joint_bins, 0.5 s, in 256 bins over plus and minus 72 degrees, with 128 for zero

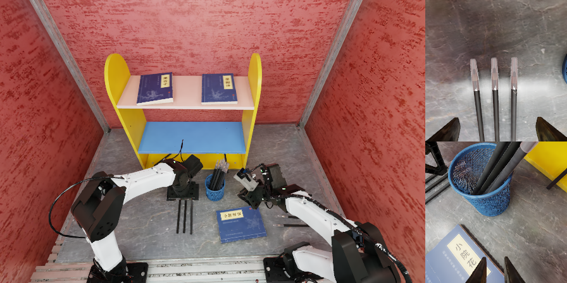R joints 17 69 32 -18 -28 -23, 252 -149 98, 36 59 -73, 78 -62 -12, 19. L joints -42 104 70 -51 -4 -41, 266 85 59, 12 -1 -99, -2 -100 1, 79. Camera -125 -22 855, 66 -2 -75, -3 -100 0

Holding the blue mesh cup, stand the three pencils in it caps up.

119 144 127 140 113 110 52 128 128 128 128 128 128 218
